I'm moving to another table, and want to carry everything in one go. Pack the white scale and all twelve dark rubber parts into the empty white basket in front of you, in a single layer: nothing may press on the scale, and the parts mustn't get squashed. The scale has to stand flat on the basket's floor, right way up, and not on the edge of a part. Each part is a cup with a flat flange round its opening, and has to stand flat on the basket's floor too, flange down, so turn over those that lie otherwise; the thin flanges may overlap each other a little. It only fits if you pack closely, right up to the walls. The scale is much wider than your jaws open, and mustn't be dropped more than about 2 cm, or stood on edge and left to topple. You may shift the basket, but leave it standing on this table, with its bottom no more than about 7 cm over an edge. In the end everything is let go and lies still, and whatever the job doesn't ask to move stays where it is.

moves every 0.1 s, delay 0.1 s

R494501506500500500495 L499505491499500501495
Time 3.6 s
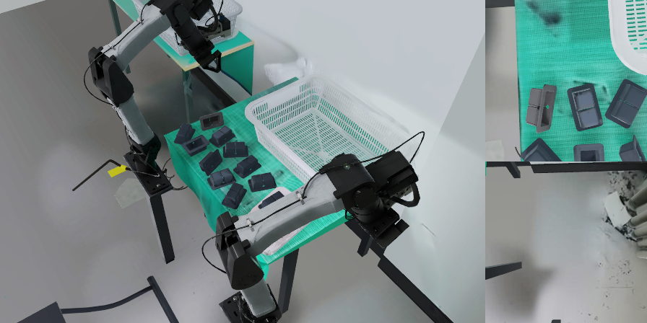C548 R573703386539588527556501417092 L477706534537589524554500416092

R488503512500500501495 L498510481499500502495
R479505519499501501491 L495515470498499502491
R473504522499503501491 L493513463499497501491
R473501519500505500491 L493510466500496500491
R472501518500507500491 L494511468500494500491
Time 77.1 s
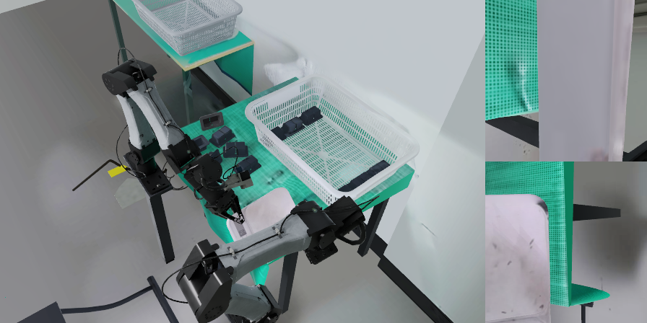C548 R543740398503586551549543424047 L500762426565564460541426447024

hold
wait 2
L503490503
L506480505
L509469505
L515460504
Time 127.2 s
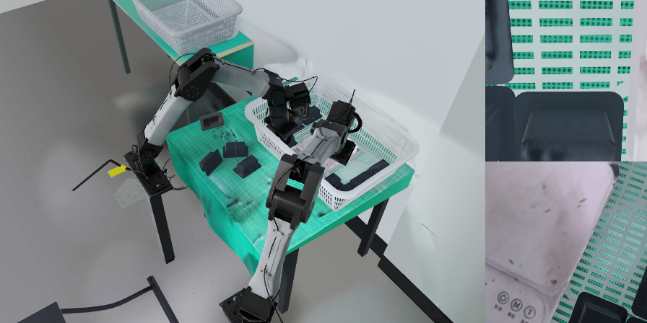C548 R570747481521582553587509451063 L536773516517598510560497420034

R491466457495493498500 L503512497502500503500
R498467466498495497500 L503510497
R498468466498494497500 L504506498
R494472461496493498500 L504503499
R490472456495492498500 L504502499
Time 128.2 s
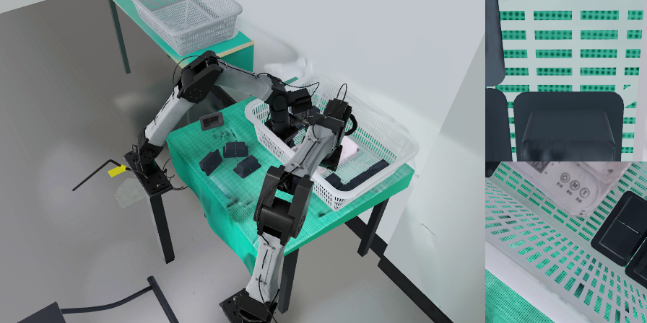C548 R552735460498590544595516472063 L536776515514598512560501420034

R492481466498493496500
R488484461496492497500
R484485456495491499500
R491485466498493497500
R489485467498492497500
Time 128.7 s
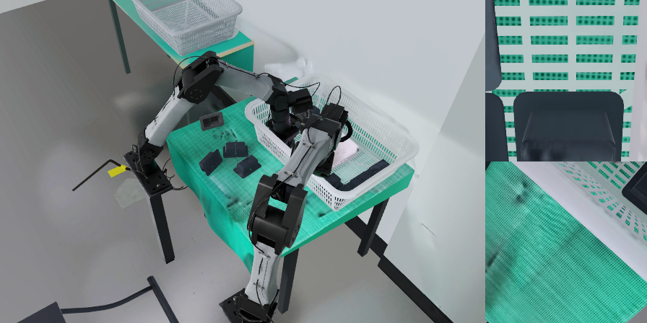C548 R543731449489592538596519481063 L536776515515598512560501420034

R485487463496491498500
R480487458495490499500
R488487469498492497500
R489488470499492497500 L500500500500500500514
R486490466497492498500 L500500500500500500512
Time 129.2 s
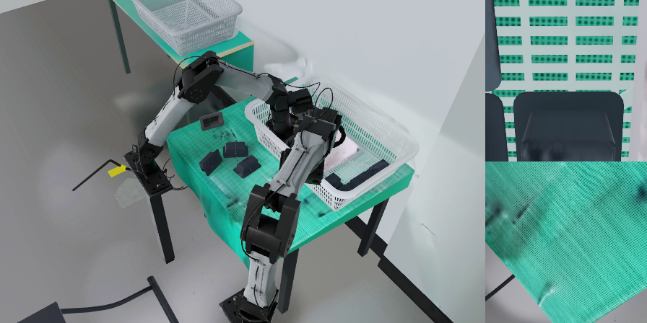C548 R534728439480593531597524491063 L536776515515598512560501420037

R491492470497494498500 L500500500500500500507
R500492481500496496500
R506495487501498495500 L501490500501500498500
R507497487500499495500 L503481500501500495500
R507497487500500495500 L505466501502500492500
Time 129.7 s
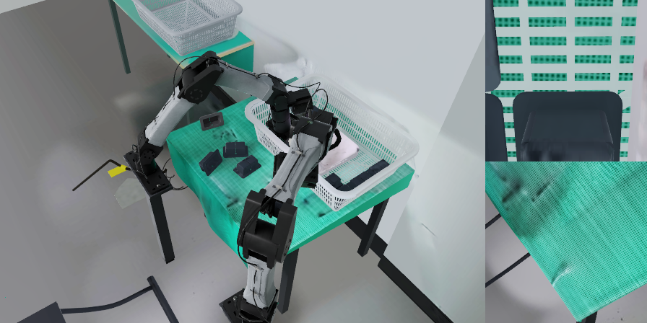C548 R529727434476593528597526497063 L536776515515598512560501420046

R507497487500500495500 L506452502503500488500
R508496489500501495500 L506448502503500487500
R507498492499501496500 L505441502502499487500
R507501495498501497500 L503443502501499489500
R505502497 L503442501501498490500
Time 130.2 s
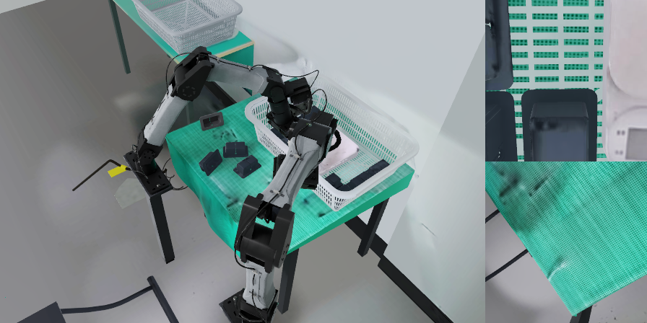C548 R530725432478593529597523499063 L538765515523596514560497420046

R503502499 L502438501500497490505
L500434500499496490505
L498434500498495491500
L499446500498496491500
L486458496497495491500
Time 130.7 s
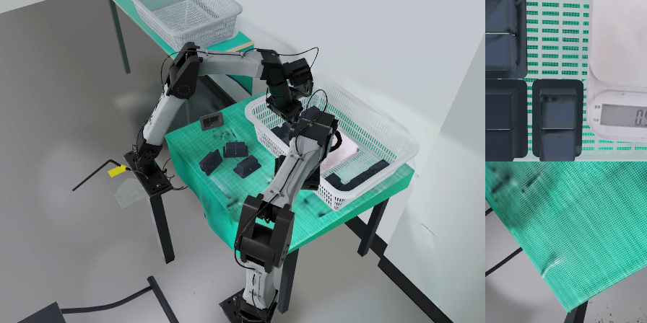C548 R531726431480594528598521498063 L539747515527595515563494422050

L470467491496495492500
L457471488496494494500
L469478491497495494500
L470489492497496495500
L464501489497496496500
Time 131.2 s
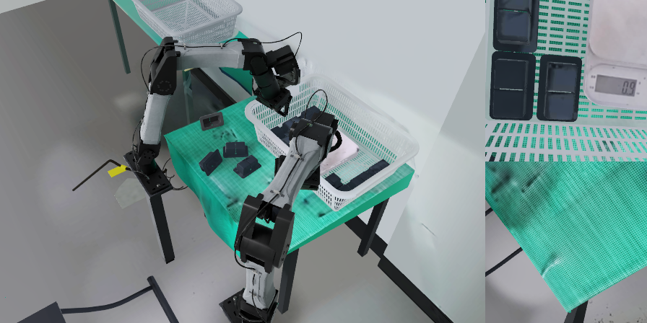C548 R531726431480594528598521498063 L529737513533593514567487427050

L455506486496496498500
L464499488497497497500
L465498487497497495500
L463502486497497495500
L455505484496497497500
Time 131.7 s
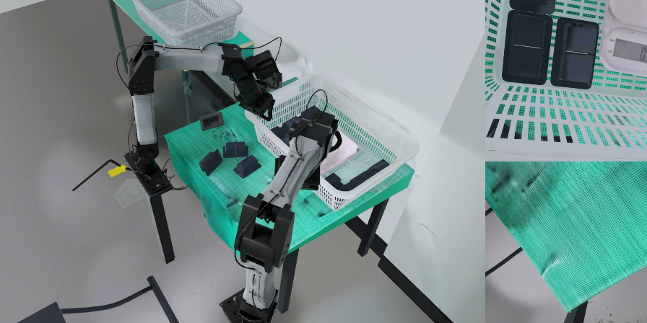C548 R531726431480594528598521498063 L516739509535593513570484430050

L465502488497497496500
L466503488497497496500
L463506486497497496500
L456508484496496497500
L466505488497497497500
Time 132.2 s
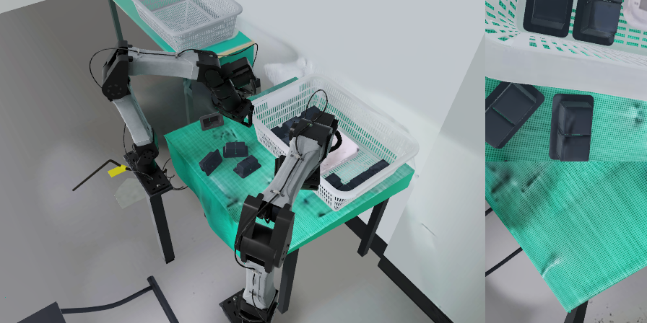C548 R531726431480594528598521498063 L500741504537592512572480433050

L466506488497497497500
L462511487496497498500
L455512485496496498500
L464509488497497498500
L464511488497497498500
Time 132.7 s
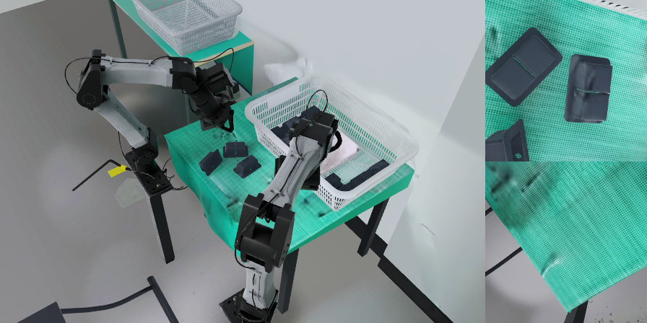C548 R531726431480594528598521498063 L487742499541591511573475437050

L461514487496496499500
L454516486496496499500
L465512489497496499500
L467515490497496499500
L466519491497495499500
